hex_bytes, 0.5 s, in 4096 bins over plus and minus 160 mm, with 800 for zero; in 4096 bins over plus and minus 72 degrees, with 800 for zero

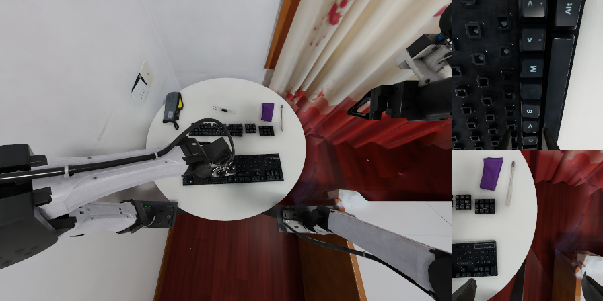R 355 257 209, 0 89 46, 100 1 -1, 92. L -86 534 111, 0 100 1, 6 1 -100, 25. Camera 573, -1 92 38, 100 1 0

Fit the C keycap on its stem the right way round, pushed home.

8008008008008008000007DC81386C7ED7D8802CD5
